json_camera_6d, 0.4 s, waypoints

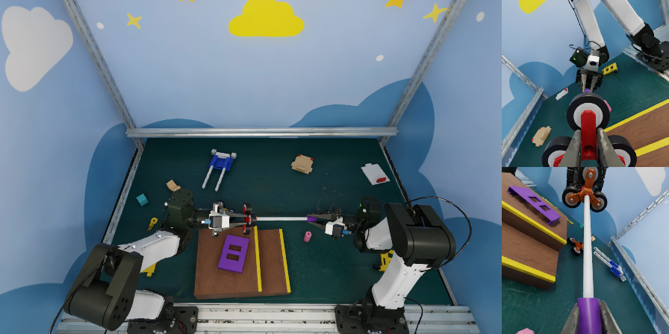R 200 173 861, -98 -11 17, 10 -99 -6, 20. L -22 156 766, 100 2 5, -1 99 -13, 14. Camera 892, -1 -63 -78
{"right": {"position": [0.200, 0.173, 0.861], "rotation": [-0.175, 0.046, -0.984, 0.096, -0.993, -0.064], "gripper": 0.020}, "left": {"position": [-0.022, 0.156, 0.766], "rotation": [0.051, -0.126, -0.991, -0.012, 0.992, -0.126], "gripper": 0.014}}

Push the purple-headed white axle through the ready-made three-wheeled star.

{"right": {"position": [0.199, 0.174, 0.860], "rotation": [-0.172, 0.038, -0.984, 0.095, -0.994, -0.055], "gripper": 0.000}, "left": {"position": [0.006, 0.158, 0.774], "rotation": [0.047, -0.132, -0.990, -0.018, 0.991, -0.133], "gripper": 0.000}}
